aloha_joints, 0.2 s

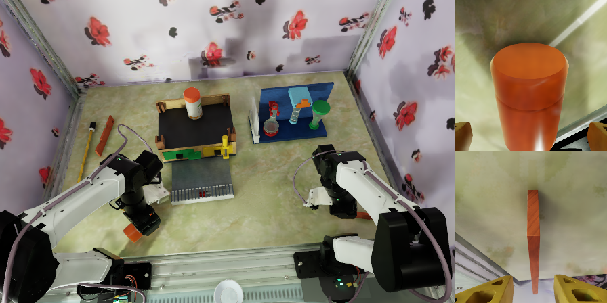R joints 3 70 37 -66 29 -71, 137 -379 62, -12 -49 -86, 97 -24 0, 25. L joints -30 77 48 -70 -3 17, 145 233 66, -13 13 -98, -72 -69 0, 75. Camera -117 -19 841, 52 -2 -85, -7 -100 -2
[-0.530, 1.342, 0.833, -1.230, -0.053, 0.302, 0.81, 0.051, 1.230, 0.651, -1.152, 0.500, -1.239, 0.27]

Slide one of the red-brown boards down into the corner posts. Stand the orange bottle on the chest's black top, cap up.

[-0.520, 1.348, 0.781, -1.133, -0.050, 0.330, 0.82, 0.013, 1.238, 0.604, -1.026, 0.516, -1.314, 0.28]
